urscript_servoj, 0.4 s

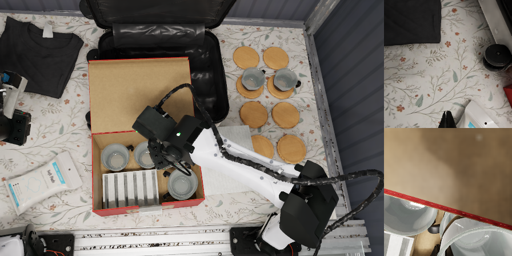R joints 54 100 76 -57 6 31, 225 -33 105, 18 7 -98, 37 -93 0, 6. L joints 7 66 56 -48 12 19, 292 306 182, 54 -15 -83, -26 -97 1, 0. Camera 1 7 886, 35 -13 -93, -4 -99 12
servoj([0.9375, 1.7473, 1.3338, -0.9984, 0.1055, 0.5361]) # right
rq_move(238) # right
servoj([0.1214, 1.1519, 0.9720, -0.8380, 0.2159, 0.3263]) # left
rq_move(255) # left

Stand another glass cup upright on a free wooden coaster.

servoj([0.9360, 1.7442, 1.5624, -1.2281, 0.1069, 0.5330]) # right
rq_move(255) # right
